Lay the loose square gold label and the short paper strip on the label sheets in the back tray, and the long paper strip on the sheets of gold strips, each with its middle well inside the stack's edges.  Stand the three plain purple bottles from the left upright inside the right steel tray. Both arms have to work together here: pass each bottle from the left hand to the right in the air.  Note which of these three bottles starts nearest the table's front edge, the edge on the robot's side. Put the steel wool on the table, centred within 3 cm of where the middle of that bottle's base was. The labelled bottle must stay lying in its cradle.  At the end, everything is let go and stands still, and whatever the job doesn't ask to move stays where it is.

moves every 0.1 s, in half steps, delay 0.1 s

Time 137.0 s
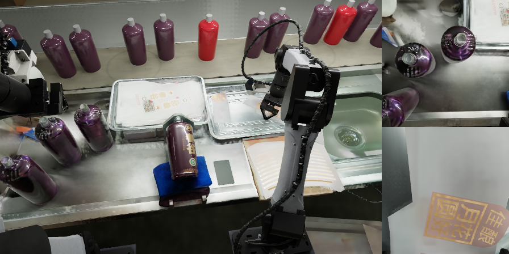C553 R575677399501600501551499586092 L419602337496588547599499511093

R503502492
R503502492
R504502495
R501502496
hold
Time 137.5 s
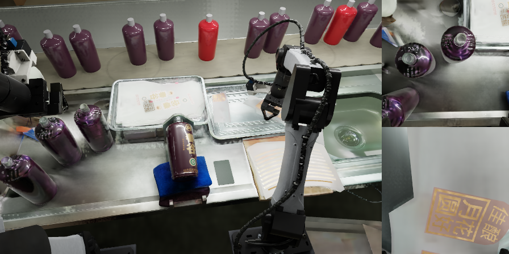C553 R576677399500600501551500586092 L419602337496588547599499511093

hold
hold
R498502499500500500495
R498502499500500500495
R498502499500500500495
R498500499500500500495
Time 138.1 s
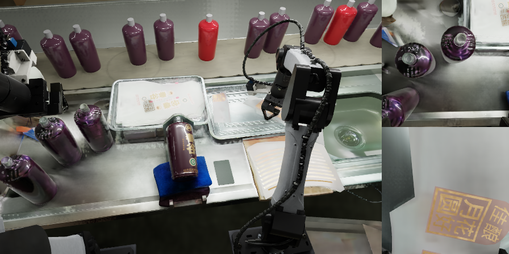C553 R576677398500600500551500586088 L419602337496588547599499511093

R500500500500500500495
R500500500500500500495
R500500500500500500495
R500500500500500500495
R500478500500500500508
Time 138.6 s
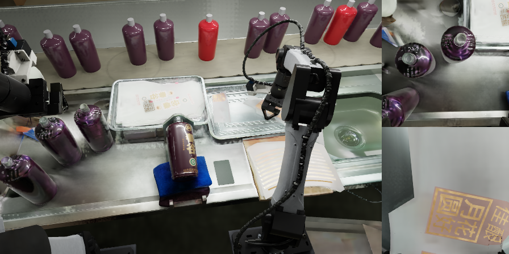C553 R576677398500600500551500586085 L419602337496588547599499511093

R500456500
R500436500
R500420500
R501402488504498498500
R502386477507494498500
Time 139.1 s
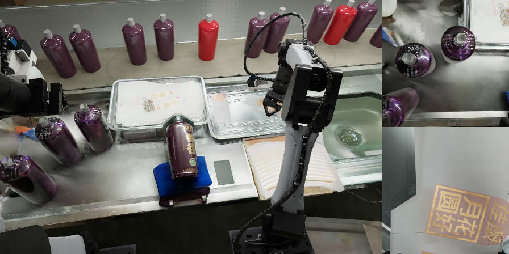C553 R576671398500600499551501586085 L419602337496588547599499511093

R504358464514490495500
R510332460522488494500
R513326452523486492500
R513336445520486493500
R511354441515486493500
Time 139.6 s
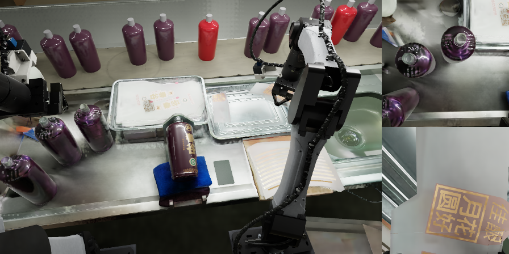C553 R576648392501600508545493589085 L419602337496588547599499511093

R510360443515484493500
R507392460512488494500
R505426474511492496500
R502456484507496498500
R502472491
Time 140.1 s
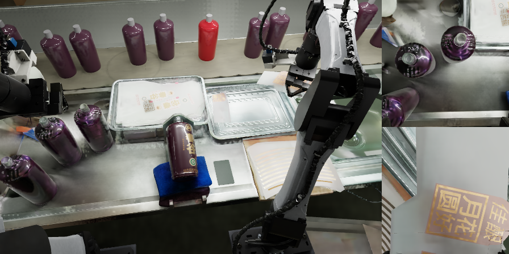C553 R578631385503599513539487591085 L419602337496588547599499511093

R504474495507500498500
R504474498507500498500
R503474500507500498500
R503476500507500498500
R501482498
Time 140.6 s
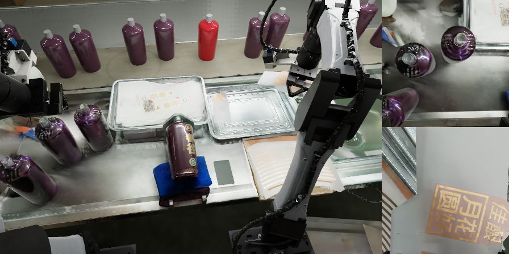C553 R578629384503599513538487592085 L419602337496588547599499511093

R501490498
hold
R502504501
R500506503
R500506503
R500504503
R500504503
R500504503
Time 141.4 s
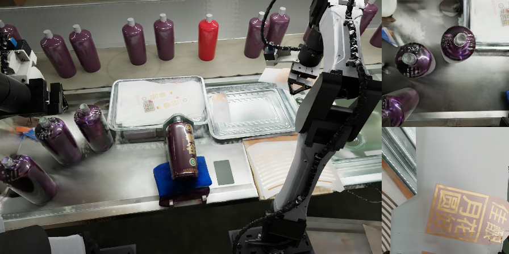C553 R578627384504599516538484591085 L419602337496588547599499511093

R502506501
R502508501
R502508501
R513510475496500502500
R526512447494500501500
R536512425492498501500
R538494421499496502500
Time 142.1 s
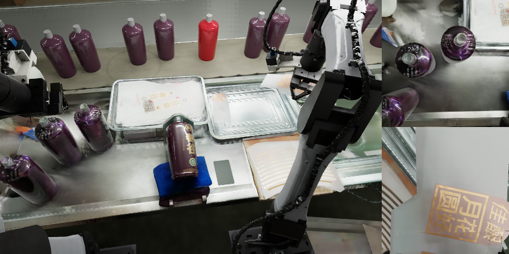C553 R580630379503599510539490592085 L419602337496588547599499511093

R536484425503494500500
R533490425503494500500
R530498425499492502500
R530500425499492502500
R532500427499492502500
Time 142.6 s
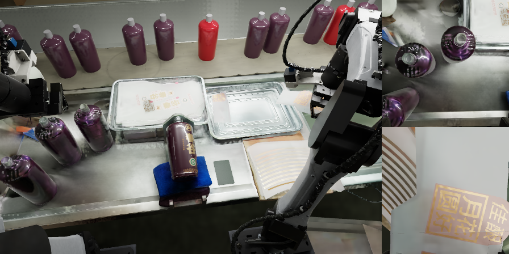C553 R589630363502600506540494592085 L419602337496588547599499511093

R530502423499492502500
R530500423499490502500
R530502423498490503500
R530506423496490502500
R528512421495490504500
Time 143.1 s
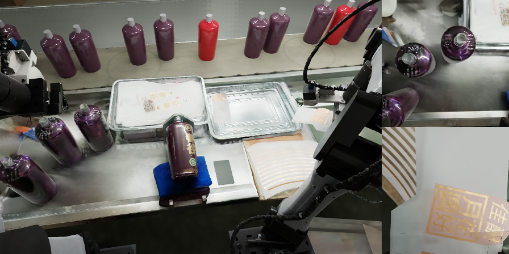C553 R598631347501600502539497592085 L419602337496588547599499511093

R513536438496488502500
R505554456500488500500
R473558483501482498500
R455550504505478496500
R437530518506476495500
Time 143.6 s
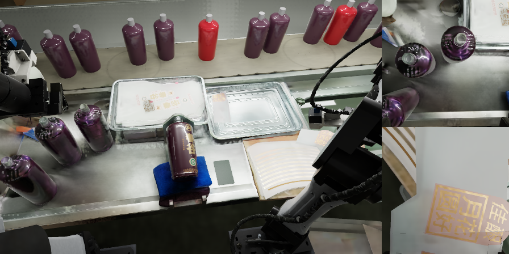C553 R598641336497600497535504594085 L419602337496588547599499511093

R422518522508472493500
R417516521506474495500
R417520515505478496500
R422530512504488498500
R424540511
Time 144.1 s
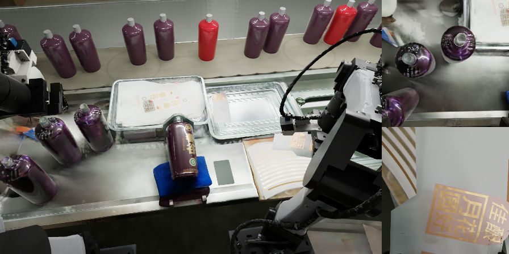C553 R583646339499600499516501599085 L419602337496588547599499511093

R429548512
R432552515504506498500
R439558515505508496500
R447560515507508498500
R466542512507508498500
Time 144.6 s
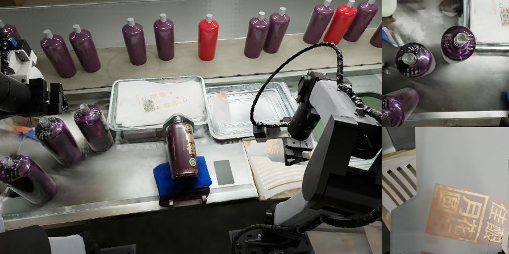C553 R568656341499600497512503599085 L419602337496588547599499511093

R476540512507508498500
R479540512507508498500
R475548507503504500500
R482536504
R486532505
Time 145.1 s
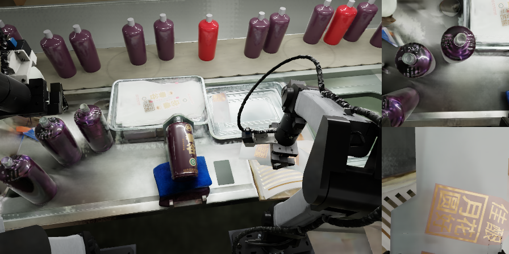C553 R563664342500600499515501599085 L419602337496588547599499511093

R486530502
R484532498
R484530498
R486528499
R487526498
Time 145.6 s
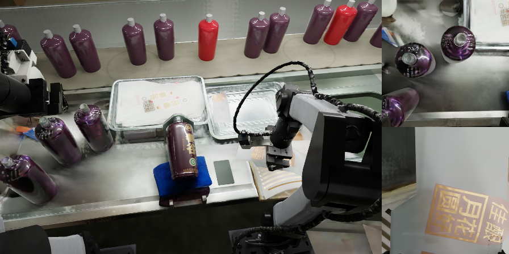C553 R562668343500600500515500599085 L419602337496588547599499511093

R486526495
R488524496
R491518496
R492514494
R492510494
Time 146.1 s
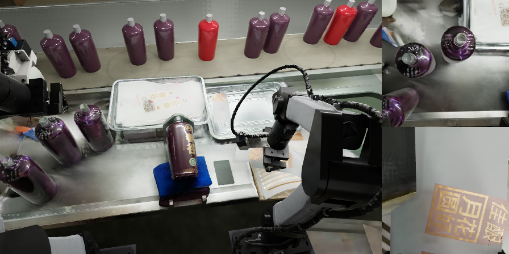C553 R561670344500600501516499599085 L419602337496588547599499511093

R492510491
R492510491
R493510492
R496506495
hold
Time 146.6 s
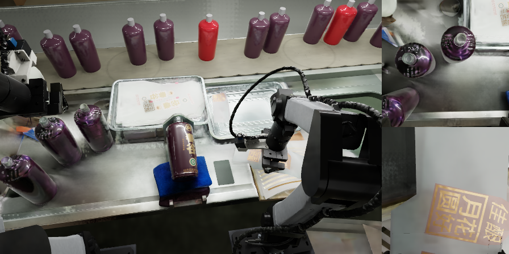C553 R560672343500600500516500599085 L419602337496588547599499511093

hold
hold
hold
R500500500500500500514
R500500500500500500508
R500500500500500500506
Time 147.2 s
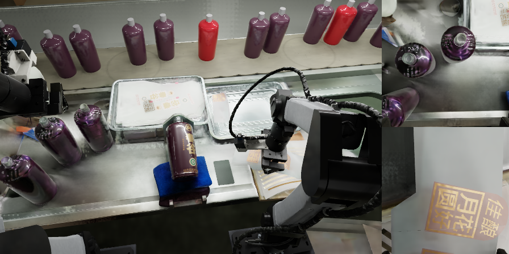C553 R560672343500600500516500599090 L419602337496588547599499511093

hold
hold
hold
R500470500
R500440500
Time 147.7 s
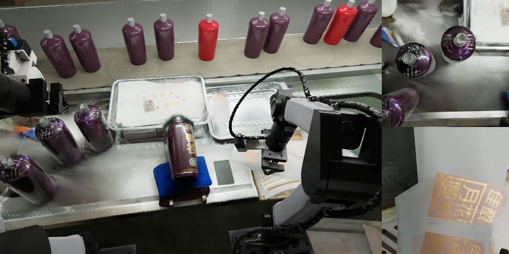C553 R560672343500600500516500599092 L419602337496588547599499511093

R496414509
R492396521
R485416524502516501500
R483440520499532502500
R479466525496546502500
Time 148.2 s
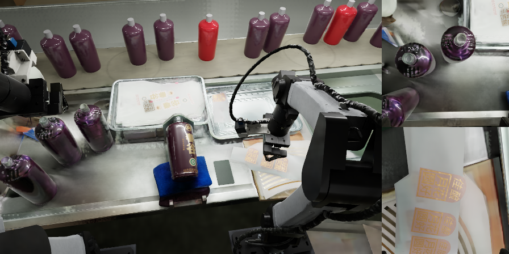C553 R559658349500600504518496598092 L419602337496588547599499511093

R476480537495554504500
R473490550498558503500
R472494559499560504500
R469494562502562504495
R470492567504562505495
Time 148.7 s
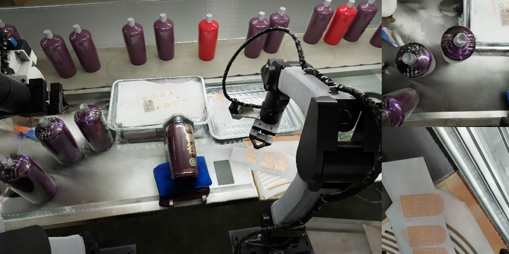C553 R554657357500600502546499589092 L419602337496588547599499511093

R470492567505564504495
R469492569505564504500
R469494569504562505500
R469494569504562505500
R470496567504562505500
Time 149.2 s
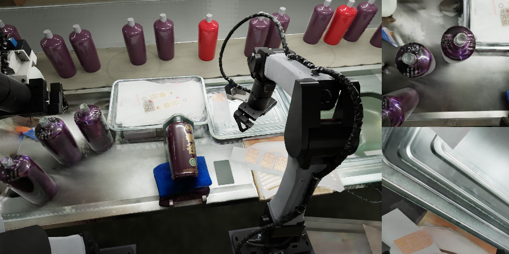C553 R547657371500600504574498567087 L419602337496588547599499511093

R469496566504562505500
R469496566502562504500
R470496567502562504500
R471496566503562502500
R473498564503562502500
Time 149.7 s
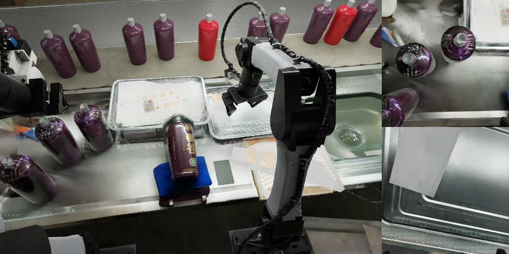C553 R541658385499600506593498537087 L419602337496588547599499511093

R473498564503562502495
R474500565502560501495
R475504564502544501495
R477504558500528500495
R483506547498516499495
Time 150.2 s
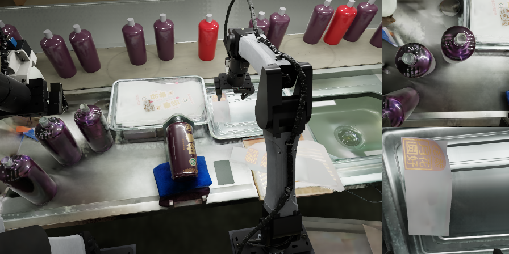C553 R534659399499600508600501506080 L419602337496588547599499511093

R491502528498508499495
R495502521
R496500519
R494500525
R493504522
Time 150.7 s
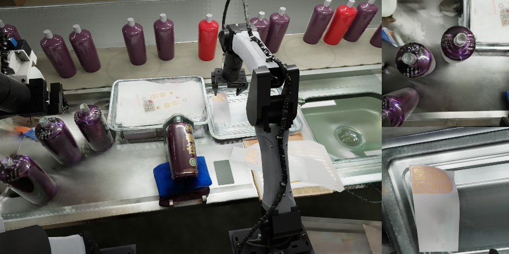C553 R532660405499600508600501501075 L419602337496588547599499511093

R495504514
R497502515
R497502515
R495502516
R497504510
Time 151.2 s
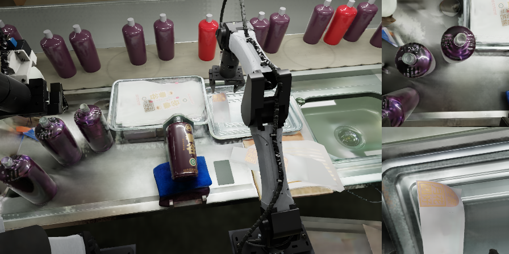C553 R530661409499600509600501501075 L419602337496588547599499511093

hold
R504502498
R504498501
R505498504
R504500505
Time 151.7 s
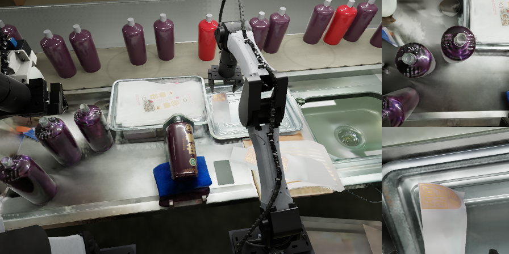C553 R529661410499600507600501501075 L419602337496588547599499511093

R503502502
R503502502
hold
hold
hold
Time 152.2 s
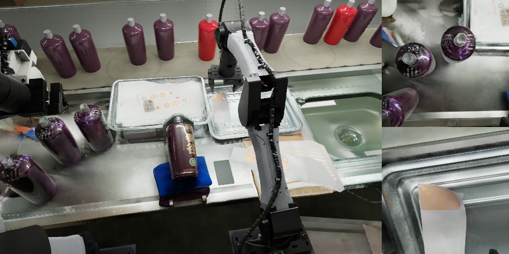C553 R529661410499600508600501501075 L419602337496588547599499511093

hold
hold
R500518503
R499536504501498498500
R497548510
R497544518509496502500
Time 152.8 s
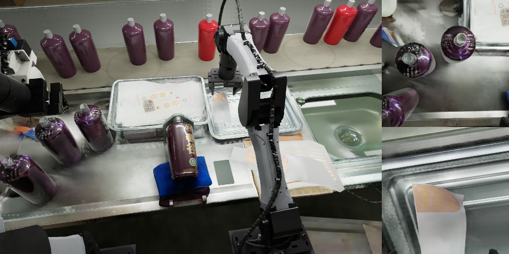C553 R530667408501600504600499501075 L419602337496588547599499511093

R493510530516496502500
R493504530518496503500
R492492531519496504500
R494492525515496503500
R492484524515496503500
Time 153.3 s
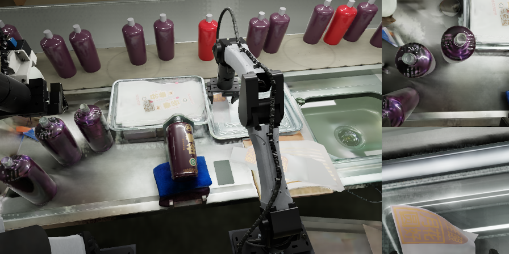C553 R530677409501600503600499501075 L419602337496588547599499511093

R494482525515496503500
R495484521513496502500
R494490518510496503500
R494496518510496503500
R494500518510496503500
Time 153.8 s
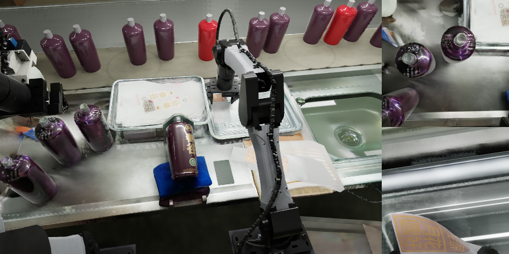C553 R530677410501600505600499501075 L419602337496588547599499511093

R494500518510496503500
R494500518510496503500
R494500518509496502500
R494500518509496502500
R494500518509496502500
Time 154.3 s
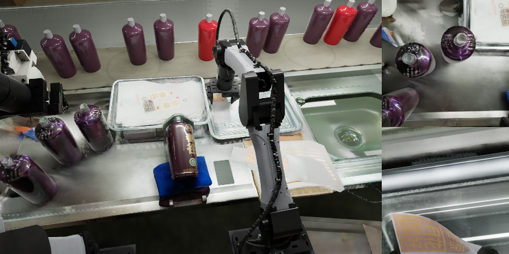C553 R530677410501600506600499501075 L419602337496588547599499511093

R494500518509496502500
R495500516509498502500
R496500512506498502500
R498500506
hold
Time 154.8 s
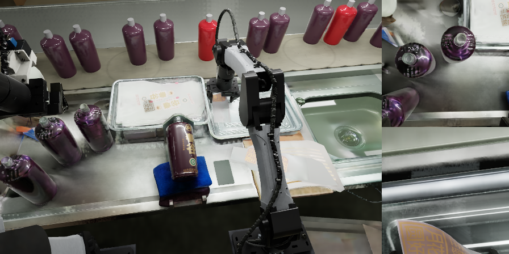C553 R529677412500600509600500503075 L419602337496588547599499511093

hold
hold
hold
hold
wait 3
R501500496
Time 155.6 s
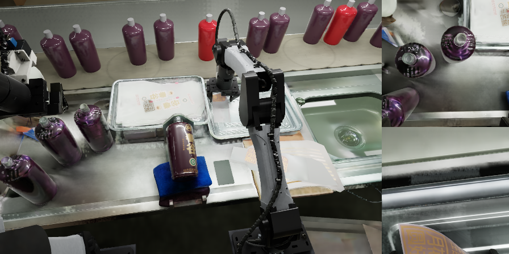C553 R529677413500599510600500503075 L419602337496588547599499511093

R501500496
R501504496
R500506497
R501506496
R501506496
R501506496
R501506496
R501506496
R501506496
R501506496
R501506496
R501506496
R501506496
R501506496
R501506496
R501506496
R501506496498500499495
R501506496498500499495
R501506496498500499495
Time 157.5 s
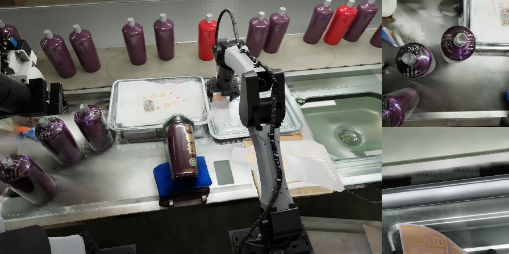C553 R529677413500599511600500503072 L419602337496588547599499511093

R501506496497500500495
R501506496497500500495
R501506496497500500495
R501506496498500499495
R501506496498500499495
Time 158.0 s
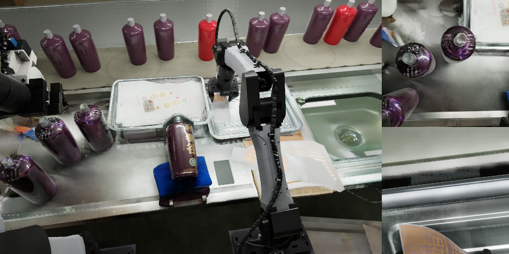C553 R529677413500599511600500503064 L419602337496588547599499511093

R501506496498500499495
R501506496496500499495
R501506496496500499495
R501506496497500500495
R500506497497500500495
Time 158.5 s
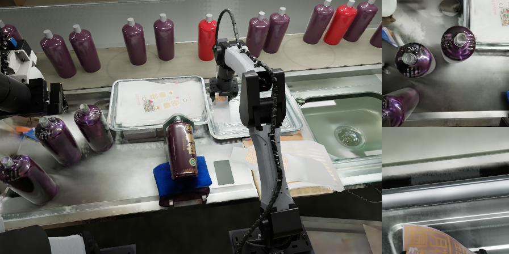C553 R529677413500599511600500503058 L419602337496588547599499511093

R500506497497500500495
R500486493498500499509 L504516518506500502492
R502464491 L508532536513498502492
R499446487 L512544551518496503487
R498426486 L509538562524494505491
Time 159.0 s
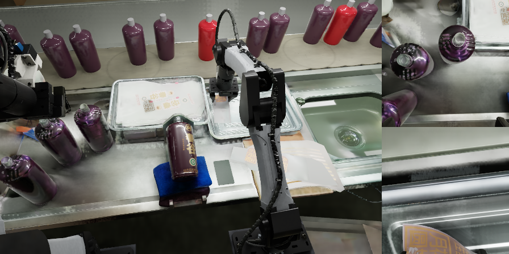C553 R530677412500600509600500503058 L421607339497588547599498510084

R492412494 L505528571530492507487
R488402496506500502500 L501526573532492507491
R481384496513502502500 L499520572532490507487
R474376491520502503500 L499516569532490507491
R475388487519502501500 L499506559530492507495
